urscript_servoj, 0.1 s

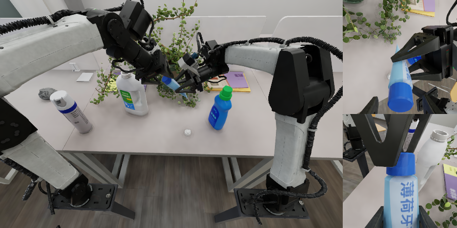R joints 22 120 101 -52 -69 -79, 355 1 192, -24 91 -35, 94 30 14, 41. L joints -31 95 95 -56 19 -36, 330 44 246, 28 -56 -78, -11 -83 55, 55. Camera -86 2 548, 64 3 -77, 3 -100 -1
servoj([0.3806, 2.0904, 1.7547, -0.9110, -1.1987, -1.3796]) # right
rq_move(144) # right
servoj([-0.5461, 1.6635, 1.6665, -0.9786, 0.3323, -0.6280]) # left
rq_move(105) # left

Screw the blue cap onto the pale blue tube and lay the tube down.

rq_move(255) # right
servoj([-0.5428, 1.6850, 1.6810, -0.9804, 0.3322, -0.6237]) # left
rq_move(118) # left
